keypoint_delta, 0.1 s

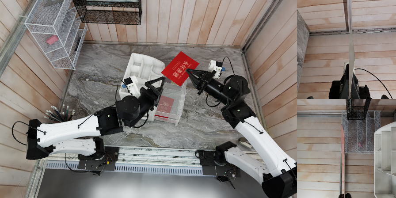R 160 576 426, -77 -5 64, -4 100 2, 1. L 46 576 362, 63 2 78, 6 -100 -2, 67. Camera 934, 0 88 47, 100 0 0

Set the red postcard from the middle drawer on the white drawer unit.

R500500500500504500500495500 L514495521502497497501506497
